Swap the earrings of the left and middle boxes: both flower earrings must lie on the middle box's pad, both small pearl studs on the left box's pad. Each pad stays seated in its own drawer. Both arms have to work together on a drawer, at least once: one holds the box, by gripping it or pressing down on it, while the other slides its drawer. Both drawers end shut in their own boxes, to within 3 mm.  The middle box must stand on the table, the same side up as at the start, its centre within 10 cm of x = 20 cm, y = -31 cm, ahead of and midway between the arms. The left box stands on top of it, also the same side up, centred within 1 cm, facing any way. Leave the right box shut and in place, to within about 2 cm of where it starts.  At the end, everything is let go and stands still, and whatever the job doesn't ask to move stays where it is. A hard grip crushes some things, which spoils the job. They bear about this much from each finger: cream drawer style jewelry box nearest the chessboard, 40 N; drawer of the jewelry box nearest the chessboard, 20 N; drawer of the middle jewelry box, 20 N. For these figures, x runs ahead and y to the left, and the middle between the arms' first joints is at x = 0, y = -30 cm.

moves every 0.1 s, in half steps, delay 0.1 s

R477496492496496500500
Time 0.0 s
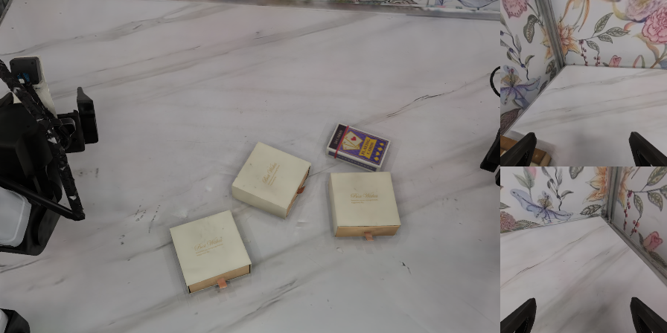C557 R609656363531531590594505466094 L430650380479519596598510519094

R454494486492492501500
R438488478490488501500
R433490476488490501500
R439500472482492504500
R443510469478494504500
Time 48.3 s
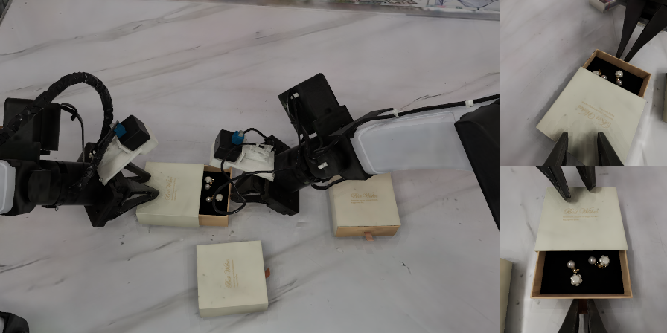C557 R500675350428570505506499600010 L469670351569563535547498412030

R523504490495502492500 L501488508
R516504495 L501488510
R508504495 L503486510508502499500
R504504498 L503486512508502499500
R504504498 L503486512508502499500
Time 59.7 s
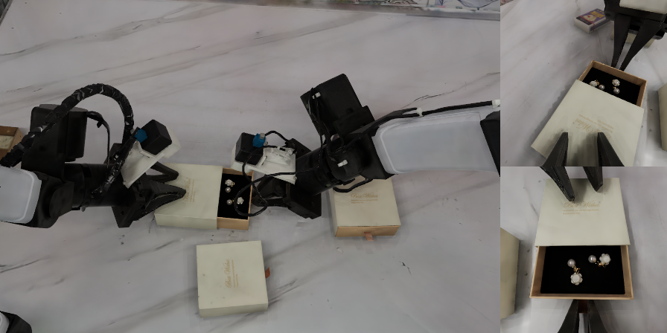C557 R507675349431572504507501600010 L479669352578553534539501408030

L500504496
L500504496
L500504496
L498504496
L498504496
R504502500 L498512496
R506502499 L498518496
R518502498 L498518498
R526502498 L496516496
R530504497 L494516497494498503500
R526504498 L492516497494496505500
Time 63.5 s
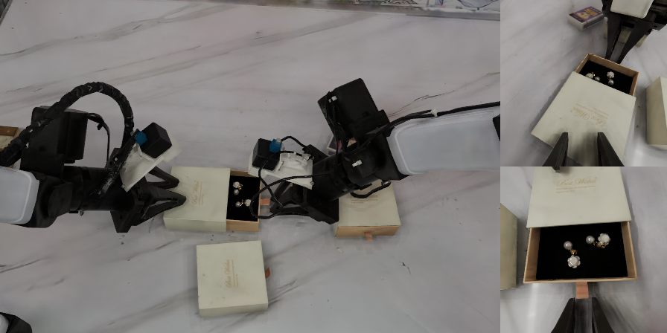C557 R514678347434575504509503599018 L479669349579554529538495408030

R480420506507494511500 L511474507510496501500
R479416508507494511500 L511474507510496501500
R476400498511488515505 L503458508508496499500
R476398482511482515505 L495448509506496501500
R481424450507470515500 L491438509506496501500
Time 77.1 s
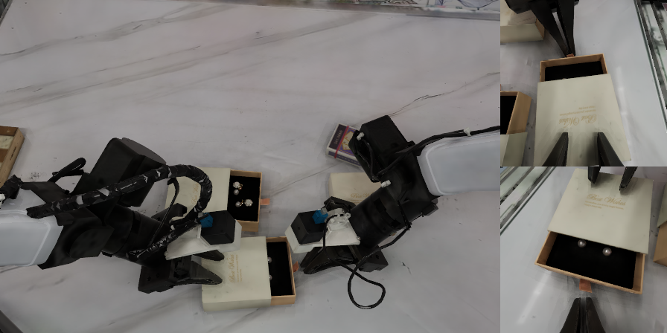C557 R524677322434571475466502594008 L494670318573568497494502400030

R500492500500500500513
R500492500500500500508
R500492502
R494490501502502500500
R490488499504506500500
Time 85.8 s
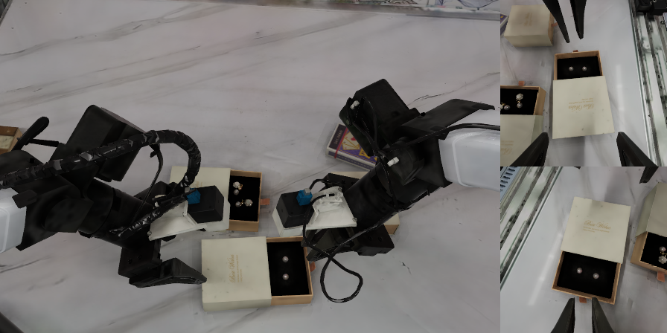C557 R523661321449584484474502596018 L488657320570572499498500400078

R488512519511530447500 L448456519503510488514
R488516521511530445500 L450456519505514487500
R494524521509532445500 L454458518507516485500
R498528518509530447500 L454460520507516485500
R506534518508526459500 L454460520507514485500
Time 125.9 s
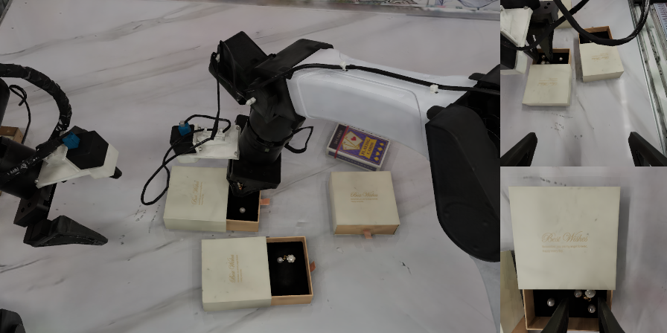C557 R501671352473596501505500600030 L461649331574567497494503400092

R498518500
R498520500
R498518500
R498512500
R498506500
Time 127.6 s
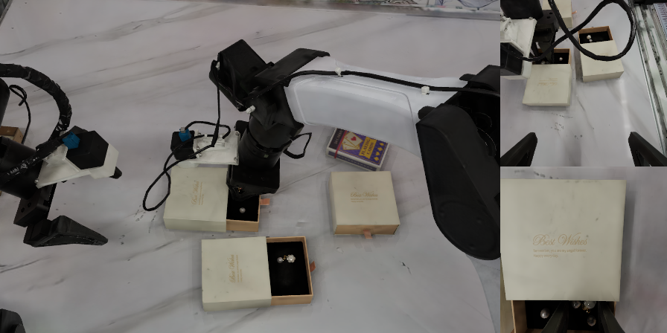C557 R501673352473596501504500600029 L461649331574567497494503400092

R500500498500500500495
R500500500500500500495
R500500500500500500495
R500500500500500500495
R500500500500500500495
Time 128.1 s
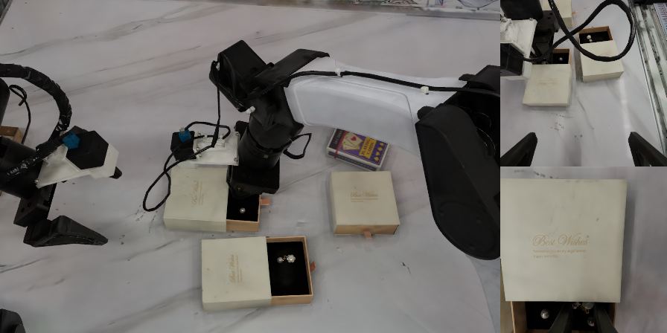C557 R501674352473596501504500600022 L461649331574567497494503400092

R500500500500500500495
R500500500500500500495
R500468500500500500508
R500438500
R507410487
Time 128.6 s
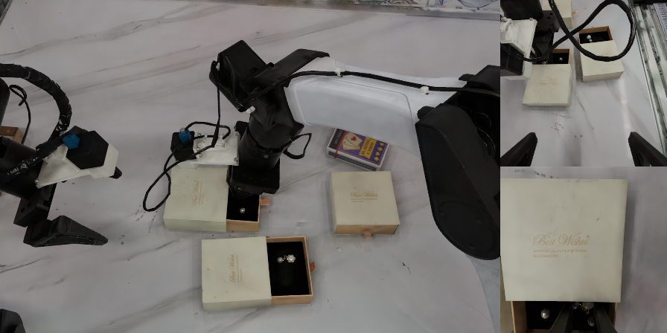C557 R501673352473596500504501600022 L461649331574567497494503400092

R512392477502498500500
R527410447502496496500
R536424430504494496500
R544446417503492494500
R534468434503492494500
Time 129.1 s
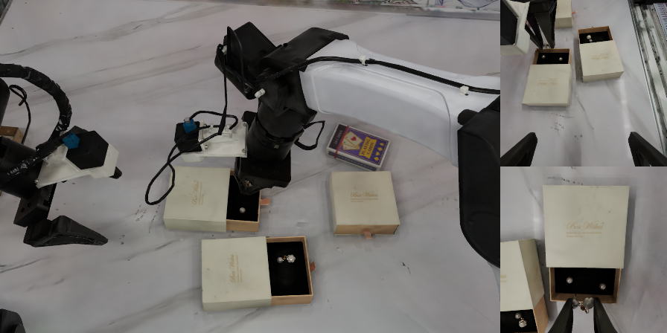C557 R506662344475597498502503600022 L461649331574567497494503400092

R532476439505492493500
R536478438507494493500
R543476426509492491500
R527468449512494497500
R526470453512496497500
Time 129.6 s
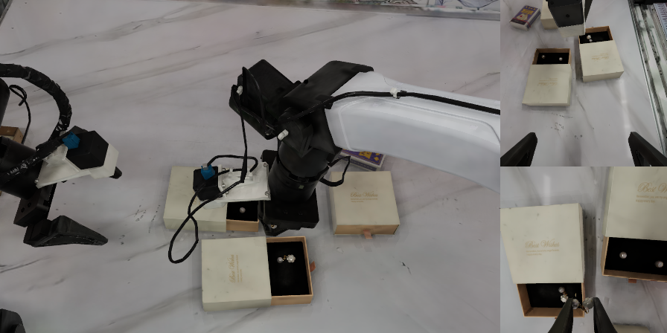C557 R513662329481598494496505600022 L461649331574567497494503400092

R530476453512496497500
R535482444510496495500
R529480449510496495500
R517478472510500499500
R513490485510502499500
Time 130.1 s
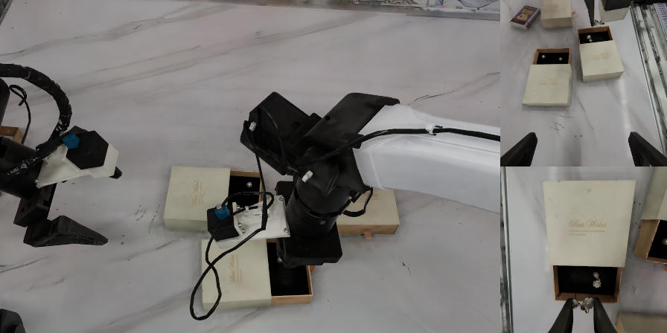C557 R518662318484599494491504600022 L461649331574567497494503400092

R511500491508504499500
R509504491508504499500
R506498495508504501500
R502494502510504503500
R499494506510504503500
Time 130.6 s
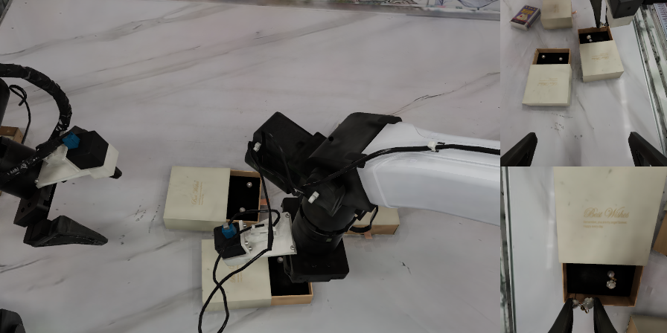C557 R520666316486599494491505599022 L461649331574567497494503400092

R499496506510502503500
R499498506510502501500
R500498504508502501500
R498494504508502501500
R500492504508504501500
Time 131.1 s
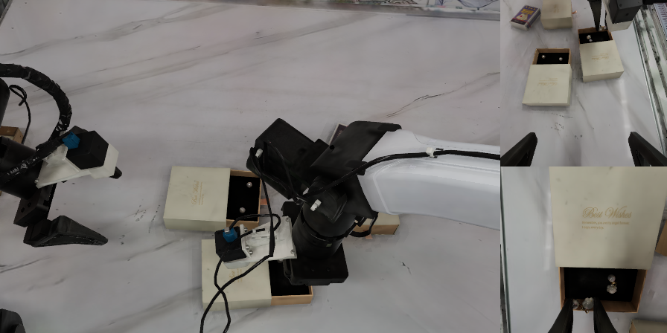C557 R520668316485599495491504600022 L461649331574567497494503400092

R500490504506504499500
R502488504506502499500
R500488504506502499500
R500488504506502499500
R500488504506502499500
R500488504506502499500
R500488504506502499500
R500488502506502499500
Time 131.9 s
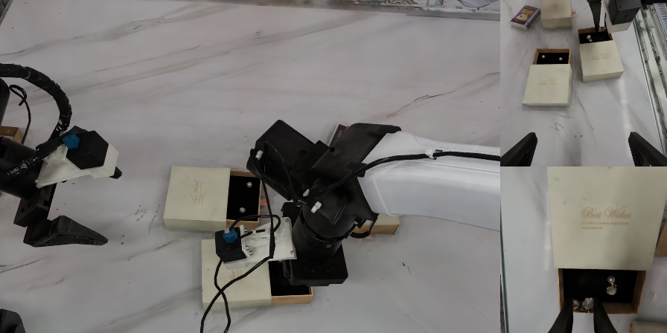C557 R520668316485599496491503600022 L461649331574567497494503400092

R500488502
R500488502
R500488502
R500490502
R500490502
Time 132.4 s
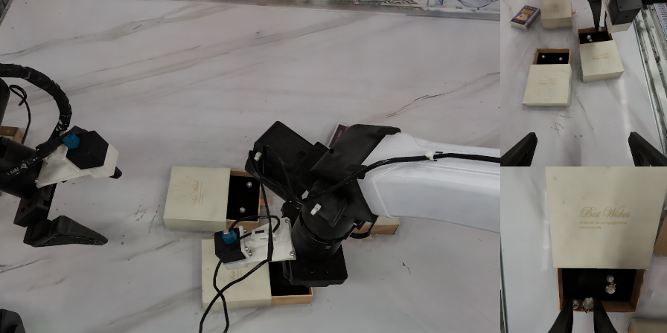C557 R520668316485599497492501600022 L461649331574567497494503400092

R498498502
R498506502
R496512500
R496518500
R498518500
R498520500
R500524500
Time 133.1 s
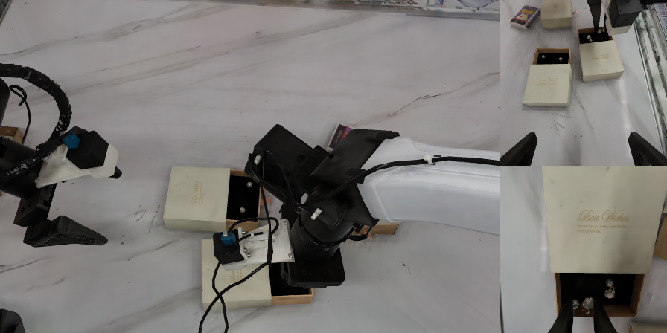C557 R519669317484599499492500600022 L461649331574567497494503400092

R500524498
R500522498
R500520498
R502518500
R504520498
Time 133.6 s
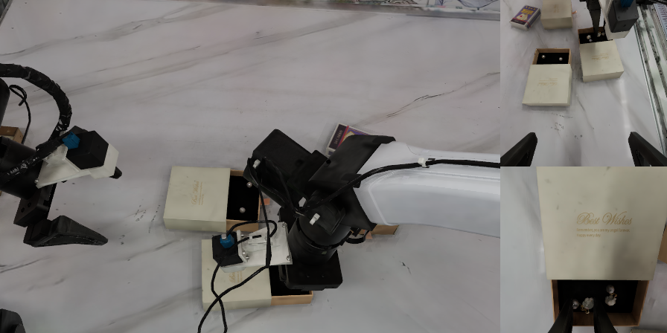C557 R518671317483599499492499600022 L461649331574567497494503400092

R504518498
R504516498
R504512498
R504512498
R506512497
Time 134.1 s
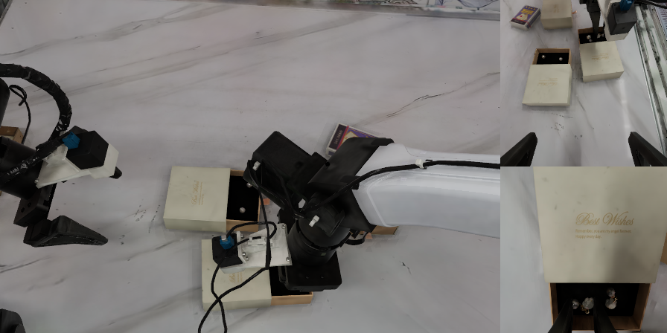C557 R518672317483599499492499600022 L461649331574567497494503400092

R506512497
R506512497
R504512498
R504512498
R504510498
R504508498
R504508498
R504508498
R504508498
R504508498
R502506500
R502504500
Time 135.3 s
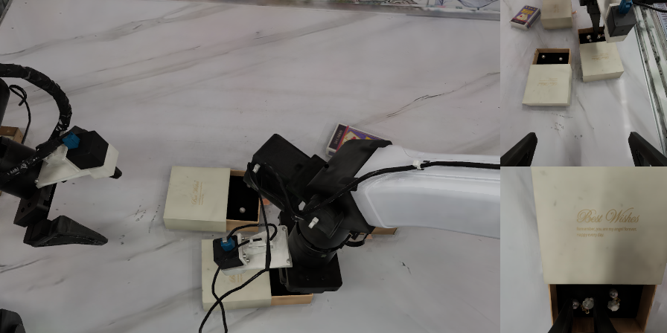C557 R519673316484599499492500600022 L461649331574567497494503400092

hold
hold
hold
R500502500500500500514 L510502497500490500495
R500502500500500500511 L520506494500478500495
R500478500500500500505 L527508493500468498495
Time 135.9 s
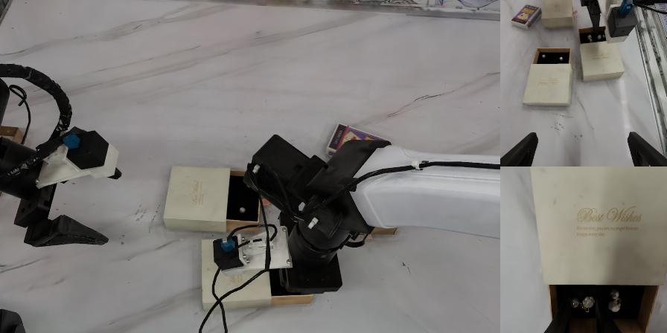C557 R519673317484599499492500600030 L461650331574567499496502400089

R500456500 L532506497502464498495
R504438502498500502500 L531504507502460496495
R503424508501500510500 L529504511500458496495
R511434509500500526500 L528506515500456496495
R519448508498500538500 L526508518500456496495
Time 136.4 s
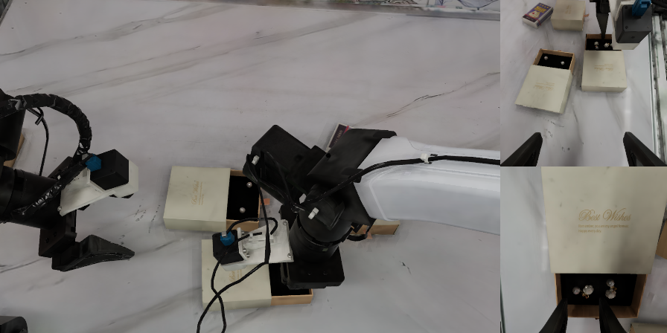C557 R519667317483598499493500600032 L468651326573567513516502401080

R523468508497498549500 L524508520500454498495
R519478506495494555500 L522504524502452498495
R507478509498490558500 L523502526504452498495
R499472514502488562500 L519500528504452498495
R493470515504488562500 L517498531506452495495
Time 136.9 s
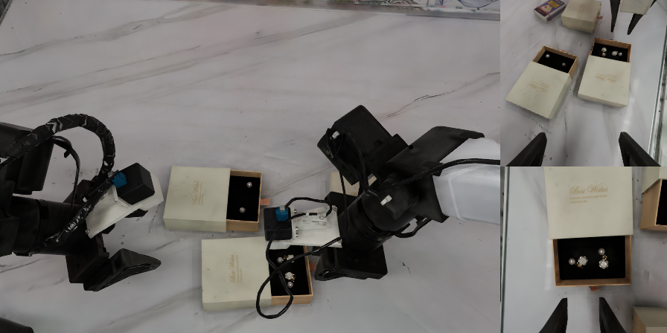C557 R528666319458591496498504600032 L474654322570567526534501406072

R491470511506486562500 L515496533506452495495
R489474511507486556500 L513496533508454495495
R489480509509488551500 L513492535510456495495
R487490507510488539500 L513490535512456495495
R484502505509490527500 L513486535511458493495
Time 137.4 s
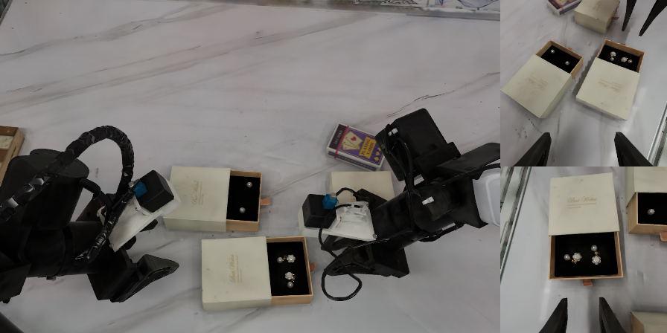C557 R531667320437577495497504600032 L478656321563569536549500413063

R482512506508490519500 L515484533513458491495
R486520505505492514500 L515482535513456491495
R488524505505494512500 L517484531513458491495
R491524507505496512500 L517484533513456491495
R491510507507496511500 L517484533513454489495
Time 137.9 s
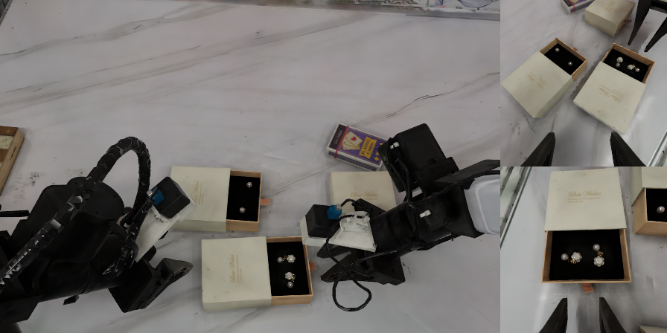C557 R530674320434575494494503600032 L482658320556569545561502421054

R491498507507496511500 L519484530513454487495
R489488507507496511500 L521480530513452487495
R490486505505496510500 L525476530515450485495
R492488501503496510500 L531472527514448483495
R494488501501496510500 L537462527518446478495
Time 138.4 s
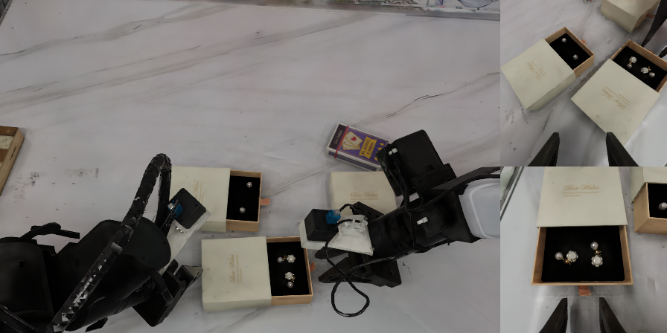C557 R529675321433574495494501600032 L485663319543572555574506433046

R494488499501496508500 L543458526518440476495
R494488499501496508500 L544462524518436474495
R494490499501496508500 L540470522518436476495
R494490499501496508500 L530480519518438476495
R494490499501496508500 L518492520516452480495
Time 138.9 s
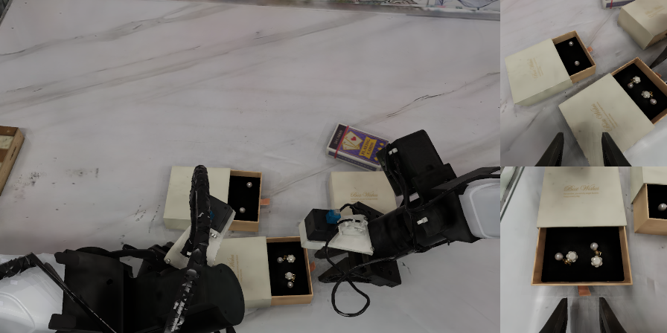C557 R529675321433574495494501600032 L493663318527569567590506457037

R494490499501496508500 L508502519514466483495
R494490499501496508500 L502508520515478487495
R496490500501496508500 L506508518515486487500
R496492500501498506500 L505510516513490489500
R498494500 L503502514513492491500
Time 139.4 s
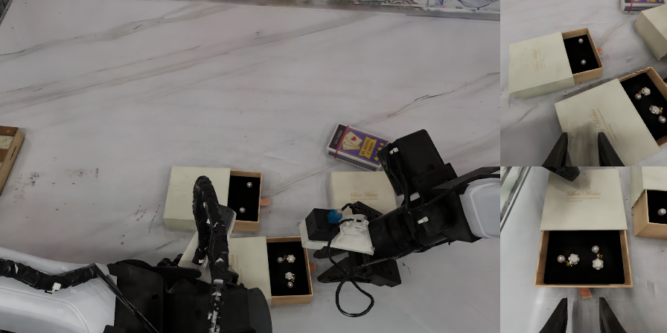C557 R529674321431572494493501600032 L493668319521567571595504468031

R498496500 L505498514513494491500
L505500514513494493500
L503506514514494495500
L503508514514494495500
L501504514512494495500
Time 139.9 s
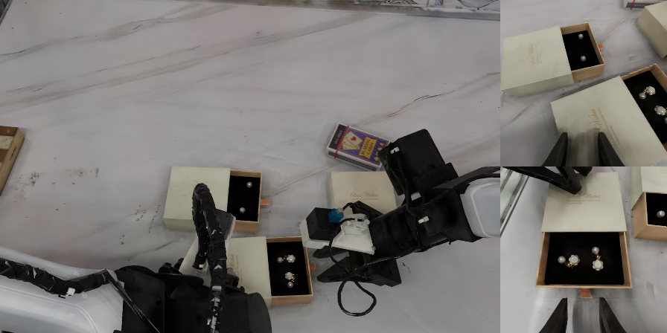C557 R529674321431572494492501600032 L494669319522566572595502469031

L497504510510494497500
L495504509508496499500
L495504509508496499500
L495504509508496499500
L495504507508496501500
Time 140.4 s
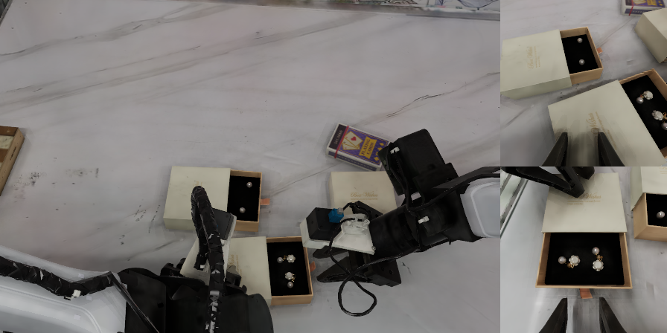C557 R529674321430572494492501600032 L495670320523564573595501470031

L495504507508496501500
L493504507506496501500
L495504507506498501500
L493504507506498501500
L495504507506498501500
L493504507506496499500
L493504507506496499500
L493504507506496501500
R496502502 L493510507506498501500
R494506505 L493516507506498501500
R480506502 L493516507506498501500
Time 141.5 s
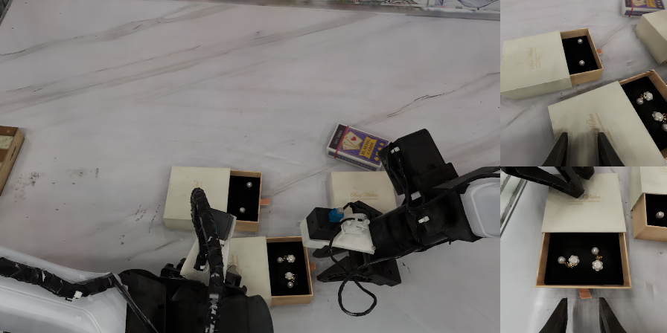C557 R528674321430571495492500600032 L495669320523563574595500470031

R468506499 L492516505
R458508498 L492516503
R454510498 L492516501
R454508504498506496500 L492516501
R453506511500508496500 L490516501
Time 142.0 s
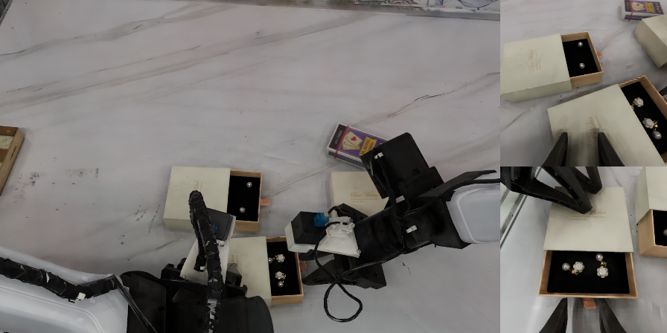C557 R522674319429570492490501599032 L495669320523562575596500470031

R453504515502508496500 L490516501
R453504516502508496500 L490516501
R460504518502508496500 L490516501
R463504518502508496500 L490516501
R467504515502508496500 L490516501
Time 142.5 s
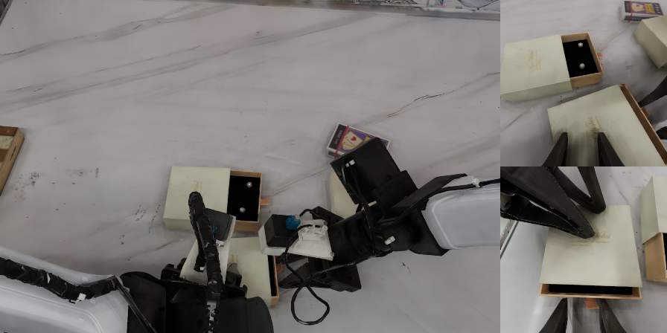C557 R514674319429570492490501600032 L495669320523561576596500471031

R467506513502508496500 L492516499
R475506514502506496500 L492516499
R483506516502506496500 L492516499
R493502515504504498500 L492516499
R502502516504504498500 L494516497
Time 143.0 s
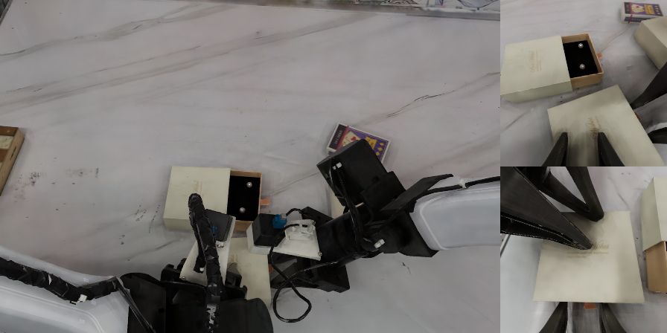C557 R512675319430571493492502600032 L495669321523561576596500471031

R501502514504504498500 L494516499
R501500512 L492510499
R499502510 L492504499
R499502510 L492498497
R499502510 L494492497
R499502510 L494486499
R499502510 L496484500
R499502510 L500484502
R499500510 L502484504
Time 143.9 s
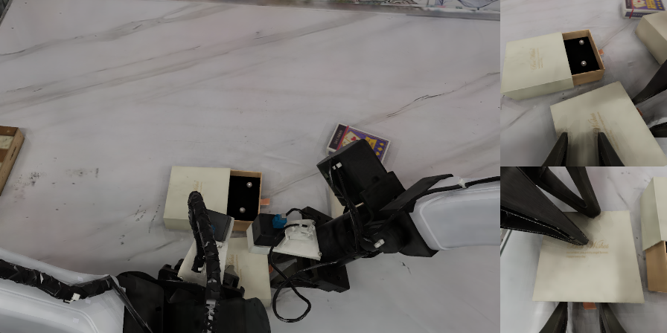C557 R512675319430571493492502600032 L494669320523563574595502470031

R499500508 L502484504
R499500506 L502484504
R498500504 L503484506
R498500504 L505484506
R498500504 L505484506
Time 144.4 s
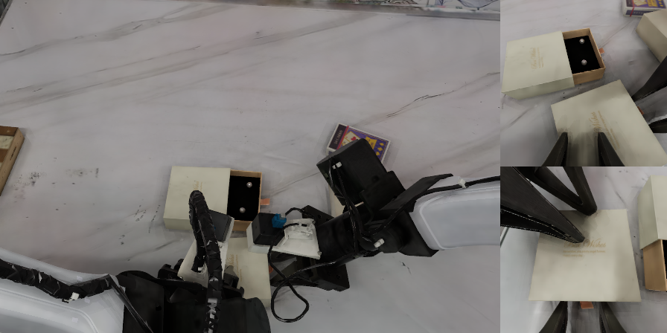C557 R512675320431572494493501600032 L494669320522563574595502469031

R498498504 L505484506
L505484506
L505484506
L505484506
L505484506
L505486506
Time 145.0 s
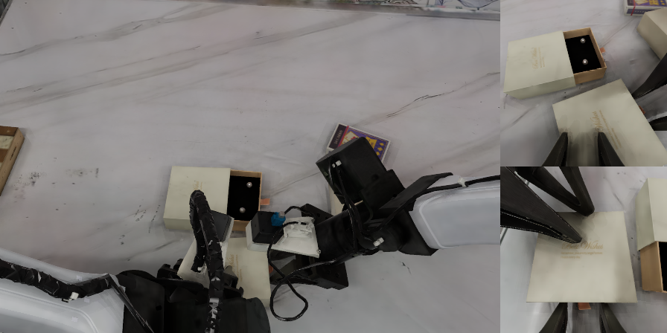C557 R512675320431572495493500600032 L493669320521564574595504469031

L507486505504498496500
L507488505504498496500
L507488505504498496500
L507490505503498494500
L507488505503498494500
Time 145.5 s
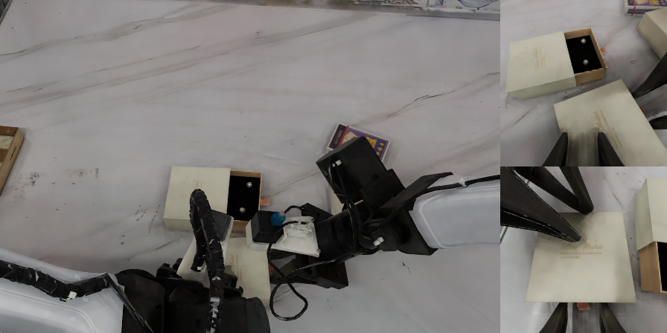C557 R512674321430572495493500600032 L493669320521564574595504469031

L507488505503498494500
L507490505503498494500
L507490505504498496500
L507490505504498496500
L507490505504498496500
L507490505504498496500
R518490500 L507490505504498496500
R536478503 L507492505504498496500
R534454503 L503478508
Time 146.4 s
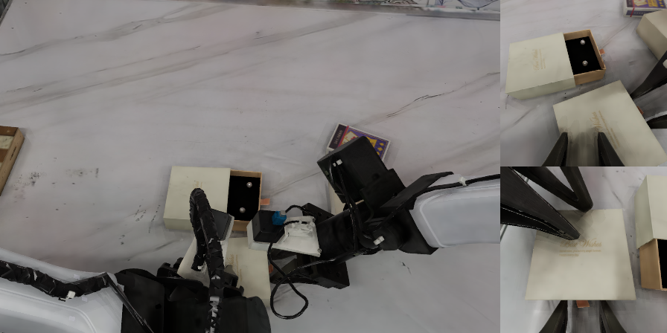C557 R515675321432573495495502600032 L494668320522564574595503469031

R522428496502496504500 L499462512
R503410494503492506500 L497442508
R501408494500492504500 L494430503
R498438520496498502500 L488438503502502504500
R496468543494502501500 L480450506503504508500
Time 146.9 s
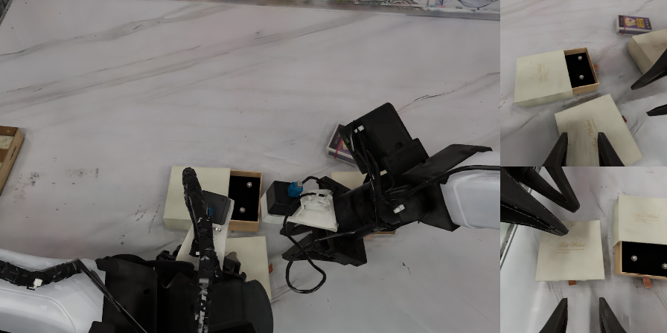C557 R516660326431572499496498600032 L496657320525562574595497470031

R495492555494504501500 L477464508503506510500
R492510561494506501500 L477480514503512510500
R488510565496506502500 L484492518503518506500
R485506570498506504500 L488502517501524506500
R484512566500504504500 L490516521500530504500
